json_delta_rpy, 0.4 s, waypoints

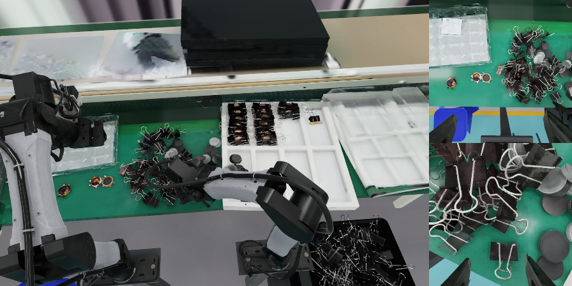R 227 29 61, 41 21 -89, 43 -90 -2, 56. L 273 274 319, 46 -2 -89, 1 -100 3, 92. Camera -143 -45 877, 56 -3 -83, -7 -100 -2

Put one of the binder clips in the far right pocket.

{"right": {"position": {"x": 0.2, "y": -9.8, "z": -4.3}, "rotation": {"roll": -1.8, "pitch": -0.6, "yaw": -0.6}}, "left": {"position": {"x": 0.1, "y": -0.1, "z": 0.2}, "rotation": {"roll": 0.0, "pitch": -0.1, "yaw": 0.0}}}
